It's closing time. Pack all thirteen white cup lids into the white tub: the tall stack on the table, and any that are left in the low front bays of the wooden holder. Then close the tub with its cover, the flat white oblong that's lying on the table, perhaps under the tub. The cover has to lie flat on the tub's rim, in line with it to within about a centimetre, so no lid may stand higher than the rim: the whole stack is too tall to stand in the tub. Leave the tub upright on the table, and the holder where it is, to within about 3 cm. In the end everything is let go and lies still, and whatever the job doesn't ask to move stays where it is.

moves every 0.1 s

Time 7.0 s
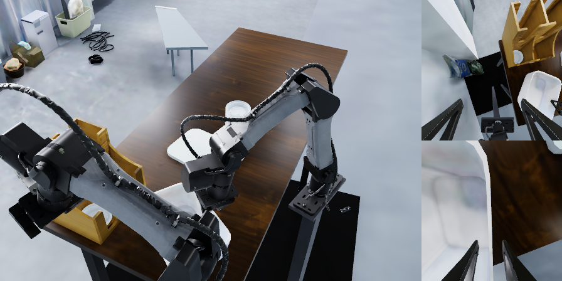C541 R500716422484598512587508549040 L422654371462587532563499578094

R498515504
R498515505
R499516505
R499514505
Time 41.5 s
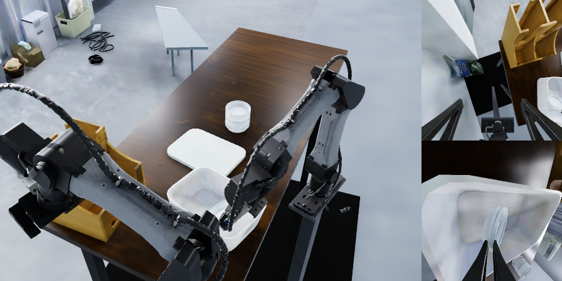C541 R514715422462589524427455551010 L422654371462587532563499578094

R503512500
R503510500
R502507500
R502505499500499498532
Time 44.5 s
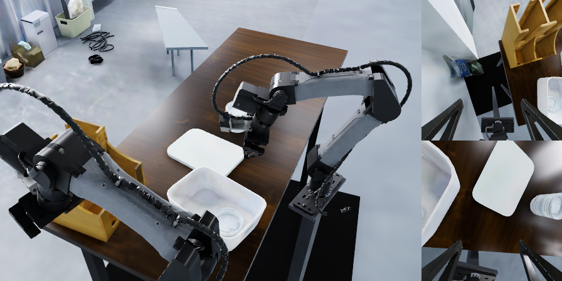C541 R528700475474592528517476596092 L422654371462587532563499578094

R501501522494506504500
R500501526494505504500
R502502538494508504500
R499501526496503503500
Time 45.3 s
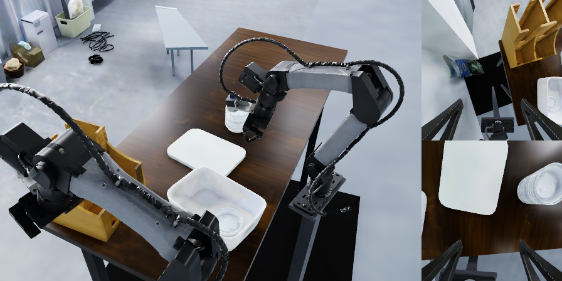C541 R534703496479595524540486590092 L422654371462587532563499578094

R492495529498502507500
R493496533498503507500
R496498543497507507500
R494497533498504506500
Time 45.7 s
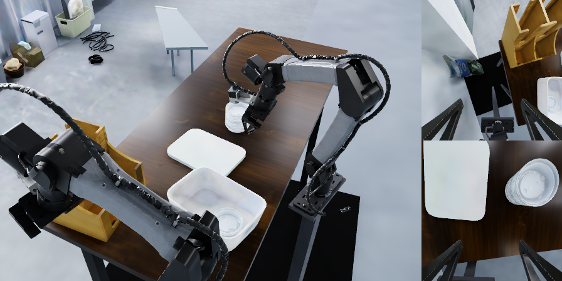C541 R535705507479595522550491586092 L422654371462587532563499578094

R494496532498504506500
R494496533498504506500
R496497537498506506500
R497498534499505506500
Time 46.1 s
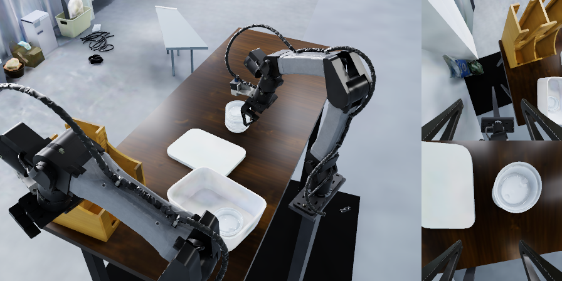C541 R536706517478595521558495582092 L422654371462587532563499578094

R496497527499503505500
R494496523499502505500
R494496521499502505500
R495497517499501505500
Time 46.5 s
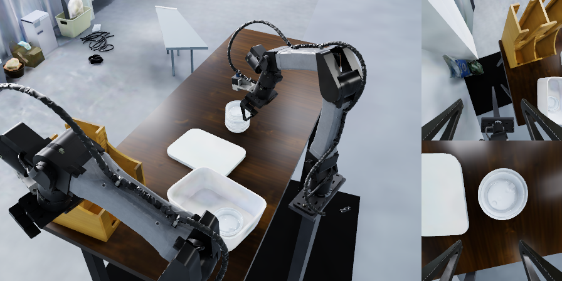C541 R536707523478595521562497578092 L422654371462587532563499578094

R495496514500501504500
R495496513500501504500
R494496514500501504500
R495496514500501504500
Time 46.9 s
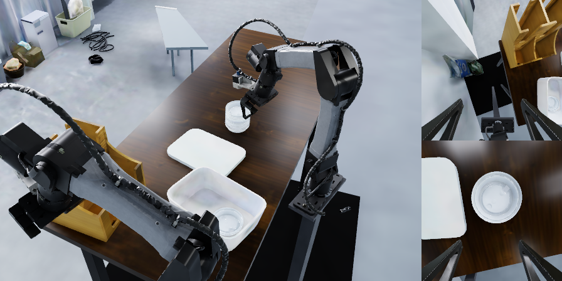C541 R536707526478595521564498577092 L422654371462587532563499578094

R496497514500501504500
R495496510500500504500
R495495508500500504500
R494495506500499503500
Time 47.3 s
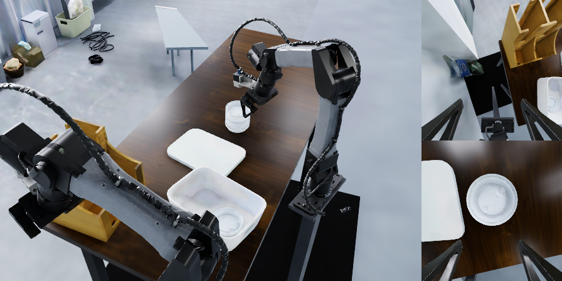C541 R537707528477595521565499576092 L422654371462587532563499578094

R494495505500499503500
R494496504500499503500
R495497504500499503500
R495497504500499503500
R495497503500499503500
R495497503
R495497503500499503500
R495497504500499503500
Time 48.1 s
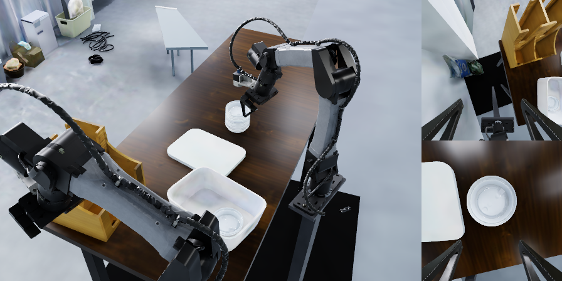C541 R536707528477595521565499576092 L422654371462587532563499578094

R495497503500499503500
R496497504
R496497504
R496497504
R496497504
R496497504
R496497504
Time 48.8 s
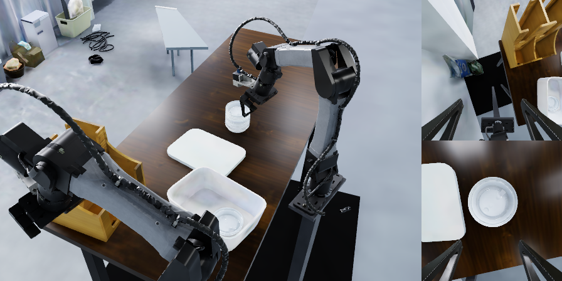C541 R536707528476595521565500576092 L422654371462587532563499578094

R497497503
R498498502
hold
hold
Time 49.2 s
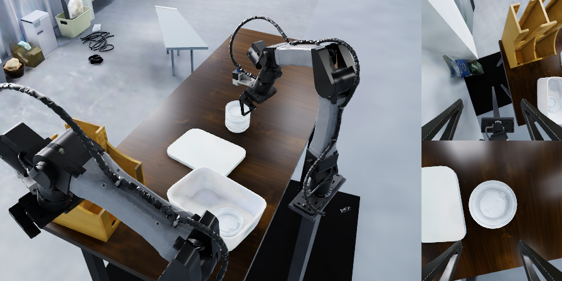C541 R535706529475595521565501576092 L422654371462587532563499578094

hold
R497512504
R495525507
R492538509
R492546508
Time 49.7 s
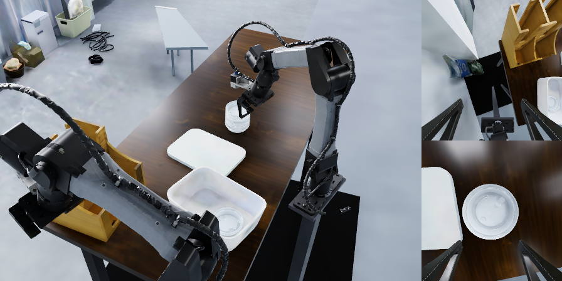C541 R534713531475594521565501576092 L422654371462587532563499578094

R494536505
R491526508
R487519511
R483516512
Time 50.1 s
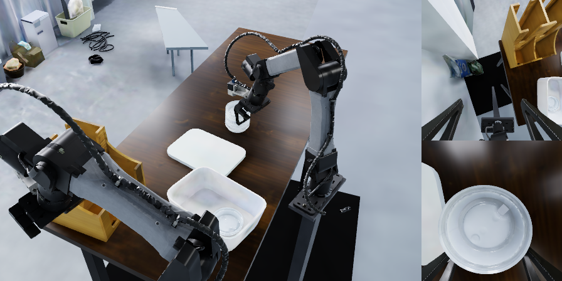C541 R531722534475595520565501576092 L422654371462587532563499578094

R481511514
R479503516
R480498517
R487499510
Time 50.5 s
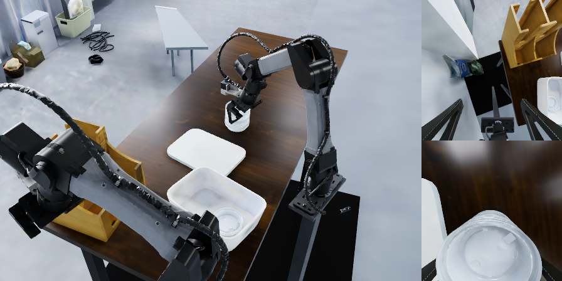C541 R525723540473594521564501577092 L422654371462587532563499578094

R494502503
R500503498
R500504497
R500504497499501498490
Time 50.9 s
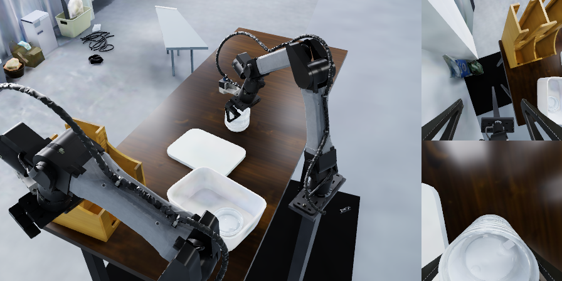C541 R524723541473594521564501577091 L422654371462587532563499578094

R500503497499501498490
R500503497499501498493
R501503497499500498494
R500503497499500498494
R501494496499500498504
R502484495
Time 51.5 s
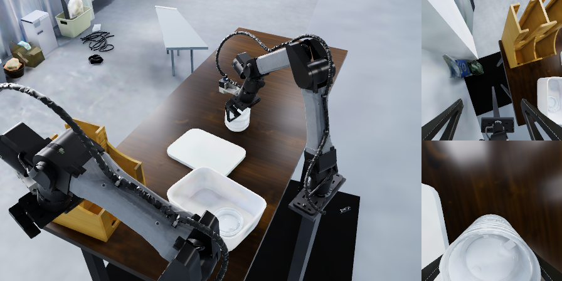C541 R524722541473594521565501576090 L422654371462587532563499578094

R502471493
R501461490
R498453478
R494448467
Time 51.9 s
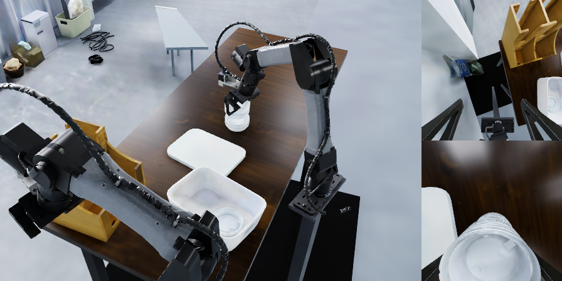C541 R523713539473594520564502577090 L422654371462587532563499578094

R494457462
R496467464500502497500
R503482476499503497500
R506491486499503496500
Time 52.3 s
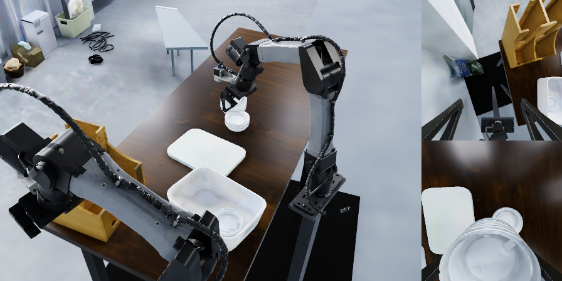C541 R519704530472594520563502578090 L422654371462587532563499578094

R508495493500503497500
R507495496501502497500
R506495497501502498500
R505495497
R505494497
R505494497
R505494497
R505494497
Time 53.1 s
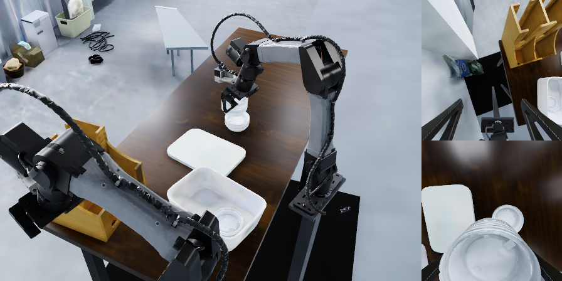C541 R520704530474595519564502577090 L422654371462587532563499578094

R505494497
R504494498
R503494498
R503494498
R503494498
R503494498
R503494498
R503494498
R503494498
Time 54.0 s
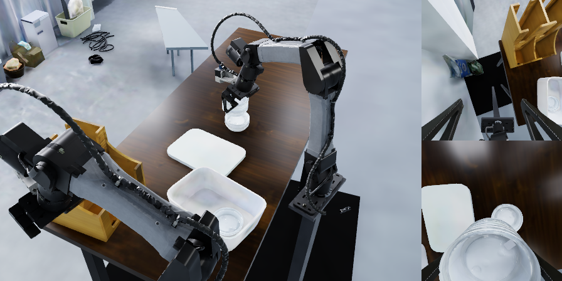C541 R521704530474595520565502576090 L422654371462587532563499578094

R502495498
R502497498
R501500498
R501502498
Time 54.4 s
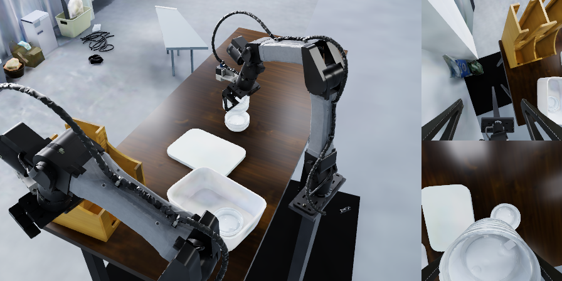C541 R521702530475594521565500576090 L422654371462587532563499578094

R500502498
R500502499
R495502485
R491502471
R487503459
R487504456
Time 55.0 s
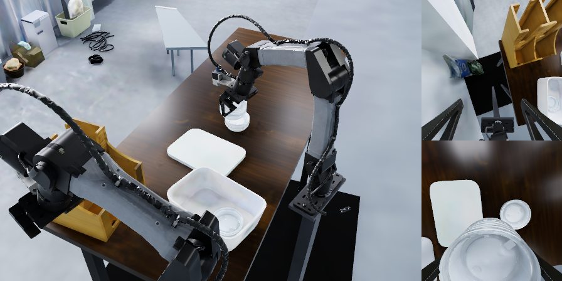C541 R518702520474595520563501578090 L422654371462587532563499578094

R487505459
R492506475500504500500
R492506476501504500500
R491506473501504500500
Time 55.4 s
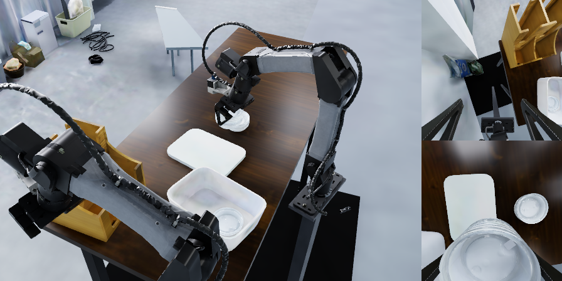C541 R514702508475595520563501578090 L422654371462587532563499578094

R489506465501503500500
R490505473
R491505475501504500500
R491506473501505500500
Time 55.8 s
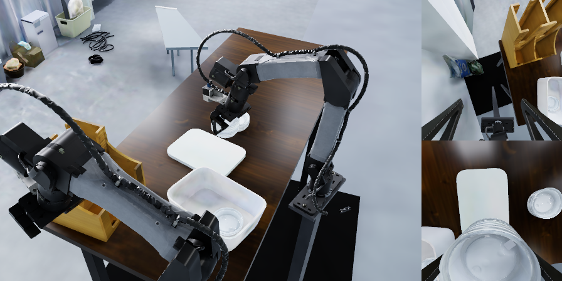C541 R511702497474594520563501578090 L422654371462587532563499578094

R489507465501504500500
R492506473500503500500
R492505475501504500500
R492506473501505499500
